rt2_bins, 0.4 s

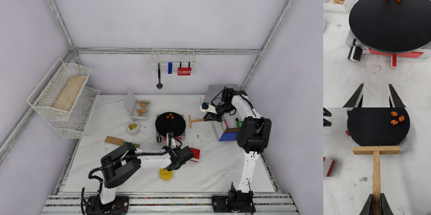R 428 -224 130, 2 63 -78, 100 -4 -1, 11. L 278 2 62, 76 10 -64, 10 -99 -4, 32. Camera -126 54 890, 65 -1 -76, 0 -100 1

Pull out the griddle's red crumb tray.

0 128 128 128 128 128 128 255 126 119 125 129 127 116 168
